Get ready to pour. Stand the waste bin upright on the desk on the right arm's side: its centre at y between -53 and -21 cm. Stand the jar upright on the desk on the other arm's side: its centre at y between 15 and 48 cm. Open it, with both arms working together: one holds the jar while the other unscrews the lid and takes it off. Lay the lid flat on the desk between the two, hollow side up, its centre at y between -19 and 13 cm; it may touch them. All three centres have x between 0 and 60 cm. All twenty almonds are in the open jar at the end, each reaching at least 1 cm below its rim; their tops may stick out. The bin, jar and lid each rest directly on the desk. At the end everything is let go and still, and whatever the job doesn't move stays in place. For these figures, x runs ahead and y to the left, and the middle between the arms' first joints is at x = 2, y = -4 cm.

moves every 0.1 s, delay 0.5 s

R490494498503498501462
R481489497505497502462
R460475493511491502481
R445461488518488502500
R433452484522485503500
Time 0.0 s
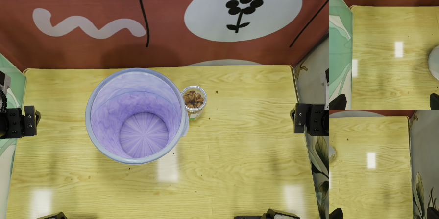C572 R594672303500587549600500500094 L411673301502589545600497502094

R431449484524485504500
R429455486521485504500
R426461489519484505500
R423470488516483505500
R422476489514483505500
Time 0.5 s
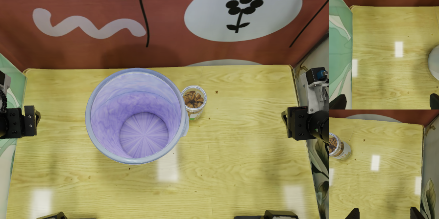C572 R579667301490584554599501516057 L411673301502589545600497502094

R419483489511481504500
R416487489510479503500
R414489486508477503500
R412489482507476505500
R413489481507475505500
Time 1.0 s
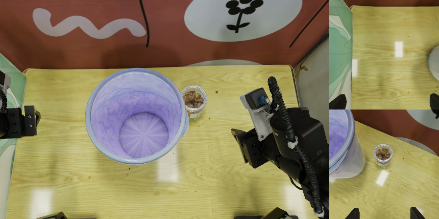C572 R543657292466572560586498551057 L411673301502589545600497502094

R413490479507474504500
R417491479505474503500
R421493478504475502500
R440492484504482503500
R457491490503488503500
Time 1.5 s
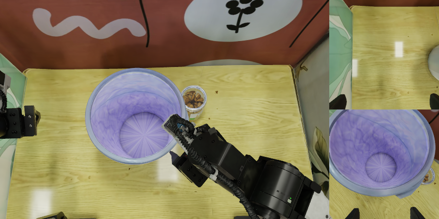C572 R507659284449572547563494578057 L411673301502589545600497502094

R478489495503493504500
R488487497502496504500
R495490496501497503500
R495490496501497503500
R495492496501497503500
